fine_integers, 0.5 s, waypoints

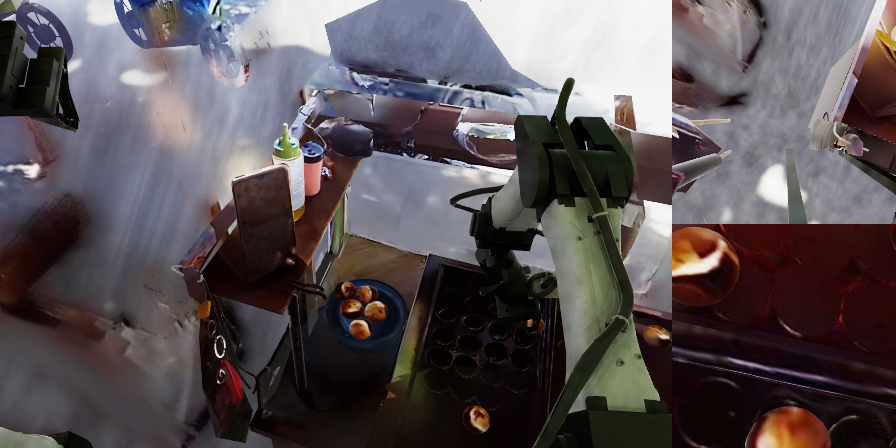R 382 -357 -220, -14 -48 -87, -98 19 6, 31. L 269 269 304, 47 0 -88, -2 -100 -1, 92. Camera -130 -11 542, 72 -1 -70, -4 -100 -3
38200,-35707,-21982,17234,-20477,3970,3132,26852,26895,30396,-30451,307,-7546,9180

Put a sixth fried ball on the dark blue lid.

37901,-27074,-19085,25400,-14156,1913,3012,26866,26892,30424,-30446,310,-7568,9180
